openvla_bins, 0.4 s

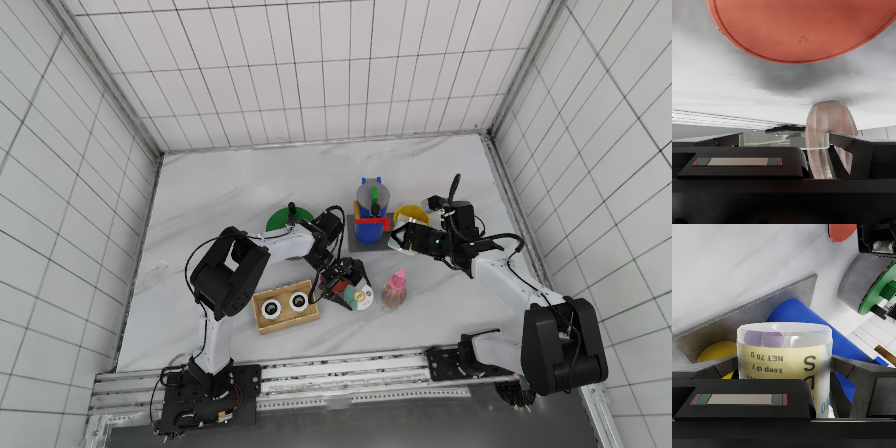R 181 36 935, -57 -8 82, -79 -23 -57, 73. L 56 182 911, 69 70 18, 63 -71 33, 76. Camera 933, -2 -50 -86

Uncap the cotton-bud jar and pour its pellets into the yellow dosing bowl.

128 128 128 127 127 128 185 128 130 131 128 127 127 189
